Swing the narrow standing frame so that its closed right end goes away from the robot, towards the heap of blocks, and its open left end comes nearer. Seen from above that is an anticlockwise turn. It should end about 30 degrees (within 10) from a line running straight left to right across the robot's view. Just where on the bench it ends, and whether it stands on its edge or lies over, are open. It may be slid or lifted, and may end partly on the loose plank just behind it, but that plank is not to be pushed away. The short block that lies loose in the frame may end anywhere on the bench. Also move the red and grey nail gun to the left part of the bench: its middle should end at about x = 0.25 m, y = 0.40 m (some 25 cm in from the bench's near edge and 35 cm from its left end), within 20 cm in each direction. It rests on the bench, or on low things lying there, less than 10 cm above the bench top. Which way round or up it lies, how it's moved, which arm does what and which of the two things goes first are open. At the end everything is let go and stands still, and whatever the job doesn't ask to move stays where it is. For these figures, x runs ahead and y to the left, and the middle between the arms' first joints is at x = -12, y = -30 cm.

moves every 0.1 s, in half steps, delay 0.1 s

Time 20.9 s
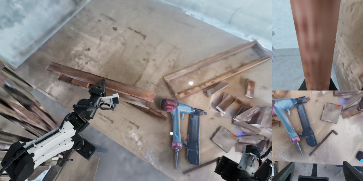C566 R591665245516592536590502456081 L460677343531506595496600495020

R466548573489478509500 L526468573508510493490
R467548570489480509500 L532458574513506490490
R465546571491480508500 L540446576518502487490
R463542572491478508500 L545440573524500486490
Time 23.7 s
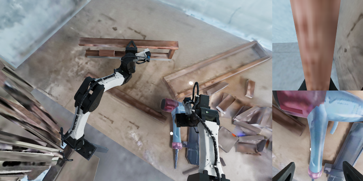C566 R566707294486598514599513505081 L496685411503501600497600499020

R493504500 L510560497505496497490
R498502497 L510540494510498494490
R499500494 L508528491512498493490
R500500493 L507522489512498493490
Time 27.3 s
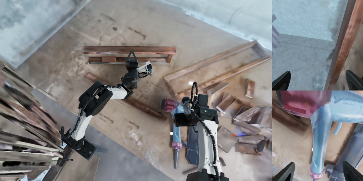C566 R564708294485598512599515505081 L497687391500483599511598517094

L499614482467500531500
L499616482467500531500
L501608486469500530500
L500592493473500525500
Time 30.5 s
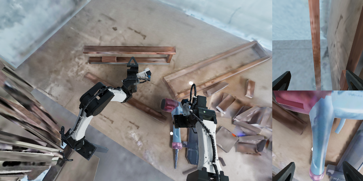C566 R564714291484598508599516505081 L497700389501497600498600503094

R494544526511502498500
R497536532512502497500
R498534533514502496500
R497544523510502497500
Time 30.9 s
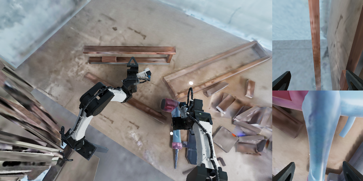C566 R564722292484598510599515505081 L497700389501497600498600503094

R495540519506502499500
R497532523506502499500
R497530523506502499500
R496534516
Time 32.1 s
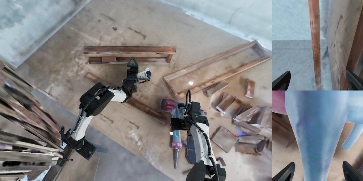C566 R564728293485598513599515505081 L497700389501497600498600503094

R495530507
R494530506
R496526505
R498514504
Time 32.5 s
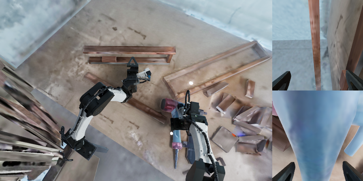C566 R563732293485598512599515504081 L497700389501497600498600503094

R500504504
hold
hold
hold
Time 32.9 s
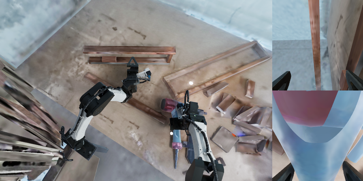C566 R563732294485598512599515504081 L497700389501497600498600503094

hold
R500500500500500500460
R500500500500500500460
R500500500500500500460
R506500499501500497460
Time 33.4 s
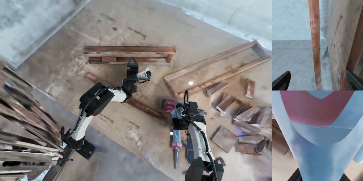C566 R562732294484598512599516505044 L497700389501497600498600503094

R506500499501500497460
R506500499501500497460
R506486499
R504472500
R504472500
R504472502
R505472501
R505472501
R505472501
R504472502
R504474502
R504474502
R504474502
R504474502
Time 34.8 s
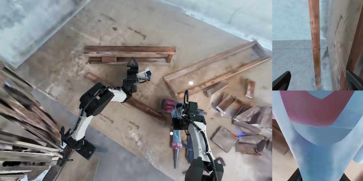C566 R562732294483598512599516505044 L497700389501497600498600503094

R504476502
R504476502
R504478502
R504478502
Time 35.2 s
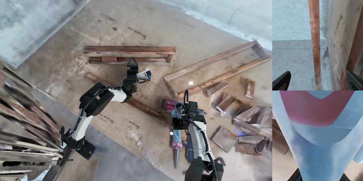C566 R562732294483598511599516504044 L497700389501497600498600503094

R504480502
R503480505
R501482506
R501482506
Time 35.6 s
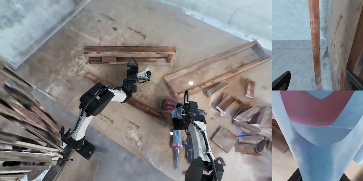C566 R562731293484598510599516504044 L497700389501497600498600503094

R502484508
R502484508506500499490
R502484508506500499490
R502484508
R502484508
R500486507
R501486506
R501486506
R501486506
R501486506
R501486506
R501488506
R501488506
R500488507
R501488509
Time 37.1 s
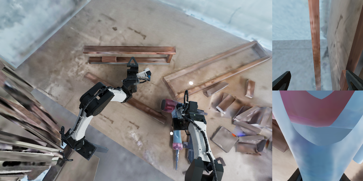C566 R562731293484598509599515504044 L497700389501497600498600503094

R501490509
R499490510505500501490
R499490510505500501490
R492478514506502506490
R486466515506504510490
R481454518506504515490
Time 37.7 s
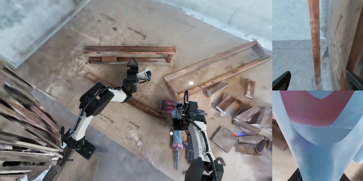C566 R562731292485598508599515504044 L497700389501497600498600503094

R474444522508504518490
R471436533513504522490
R469428546517504525490
R469420558523504528490
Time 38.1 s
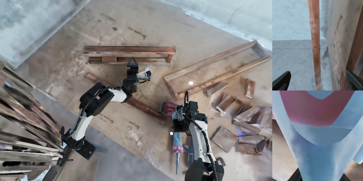C566 R561727287482598499598518499044 L497700389501497600498600503094

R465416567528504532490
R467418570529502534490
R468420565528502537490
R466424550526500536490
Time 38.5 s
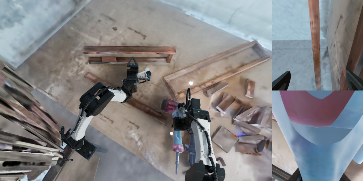C566 R560717289478597502597522498044 L497700389501497600498600503094

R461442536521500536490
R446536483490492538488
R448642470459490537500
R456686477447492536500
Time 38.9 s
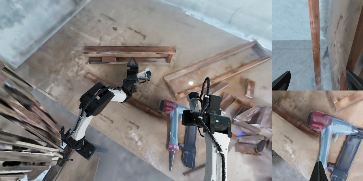C566 R560684295476591534597524505000 L497700389501497600498600503094

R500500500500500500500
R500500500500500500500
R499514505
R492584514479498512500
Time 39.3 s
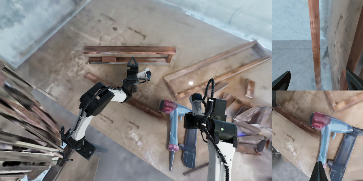C566 R560665290483586548598516507000 L497700389501497600498600503094

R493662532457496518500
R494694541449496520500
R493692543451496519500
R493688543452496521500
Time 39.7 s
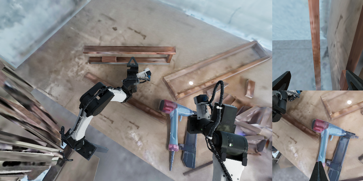C566 R560663289483585549599515507000 L497700389501497600498600503094

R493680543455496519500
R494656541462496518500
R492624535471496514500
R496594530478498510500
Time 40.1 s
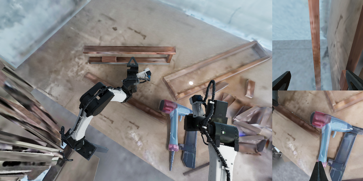C566 R560676291479590539598520506000 L497700389501497600498600503094

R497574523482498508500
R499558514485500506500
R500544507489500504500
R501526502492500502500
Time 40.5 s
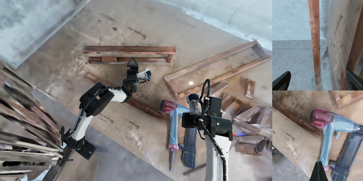C566 R559684294475591533597524505000 L497700389501497600498600503094

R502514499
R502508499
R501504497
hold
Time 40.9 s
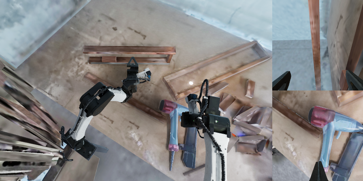C566 R559686294475591532597525505000 L497700389501497600498600503094

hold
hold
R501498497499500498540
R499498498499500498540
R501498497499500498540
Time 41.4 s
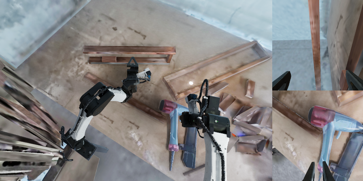C566 R559686294475591532597525505037 L497700389501497600498600503094

R501498497499500498538
R502496499499500498531
R502496499502500499513
hold
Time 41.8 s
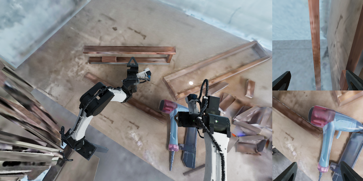C566 R559685294475591532597525505074 L497700389501497600498600503094

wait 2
R501526497494500497500
R501552495490502494500
R501580495486502492500
R503594498486502487500
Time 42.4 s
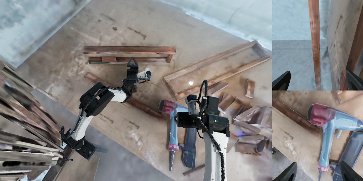C566 R559691292475593527597525503074 L497700389501497600498600503094

R504592507489502485500
R505594513491502484500
R507600512489504485500
R507602512488506484500
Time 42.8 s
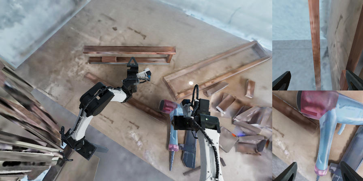C566 R559704291479596519598521503074 L497700389501497600498600503094

R506598510491506484500
R506592510495506487500
R508566509497504490500
R510558513500504493500
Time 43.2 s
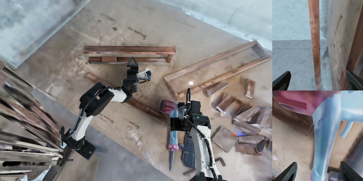C566 R558718290483598513598517501074 L497700389501497600498600503094

R507554512503504494500
R506556506501504495500
R505550504500504496500
R505542509501504495500
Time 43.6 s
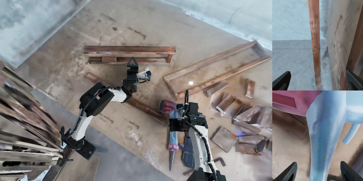C566 R558723291483598514599517502074 L497700389501497600498600503094

R504538507501504495500
R505538504500504496500
R504538502498504497500
R503538501498504497500
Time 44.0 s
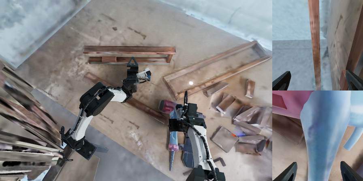C566 R559727291484597515599516502074 L497700389501497600498600503094

R504538500498504497500
R503536498498504497500
R504530500499504494500
R504524500497504495500
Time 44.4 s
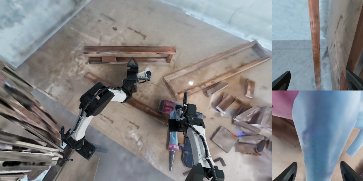C566 R559729291484597515599516502074 L497700389501497600498600503094

R504520500498504497500
R502518499
R502518499
R503518498497504495500
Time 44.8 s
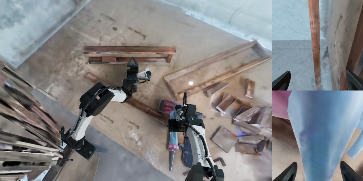C566 R559730292484597515599516501074 L497700389501497600498600503094

R503516498
R501512497
R499506498
hold
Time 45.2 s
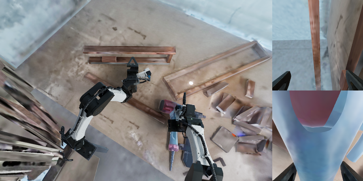C566 R559732291486598514599515500074 L497700389501497600498600503094

hold
hold
hold
R500500500501500502460
R500500500501500502460
